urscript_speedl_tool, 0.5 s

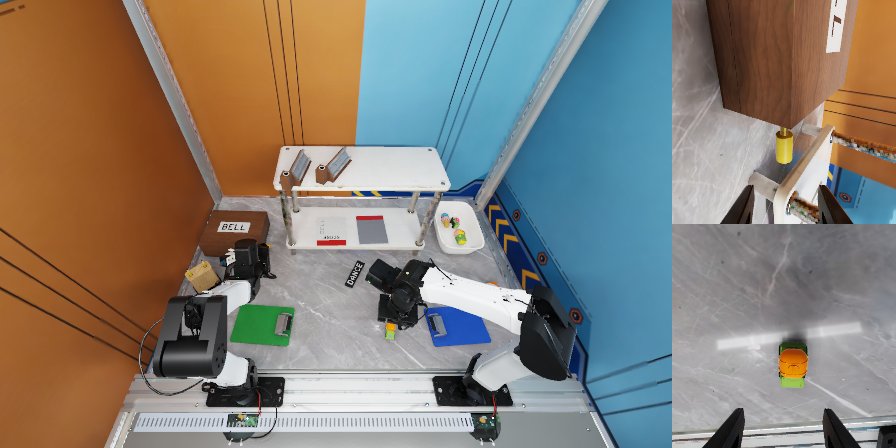R 170 781 307, -2 100 1, 99 2 -16, 52. L -236 771 539, -1 53 85, 1 -85 53, 42. Camera 863, 1 76 65, 100 -1 0

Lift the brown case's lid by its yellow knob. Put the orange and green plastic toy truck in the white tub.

speedl(in_tool([-0.001, 0.001, 0.000, 0.00, 0.00, 0.00]), a=5) # right
rq_move(115) # right
speedl(in_tool([0.000, 0.000, 0.000, 0.00, 0.00, 0.00]), a=5) # left
rq_move(143) # left
